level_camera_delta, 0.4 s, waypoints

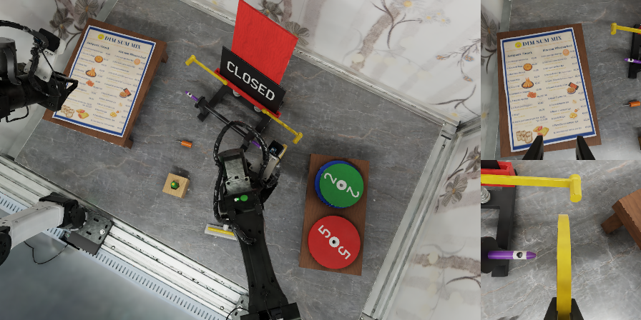R 62 908 137, 41 80 44, 80 -7 -60, 10. L -390 730 310, 25 82 51, 90 0 -44, 29. Camera 1022, -1 98 18, 100 1 0

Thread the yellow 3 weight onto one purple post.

R495493517509499502490 L500500500500500500501
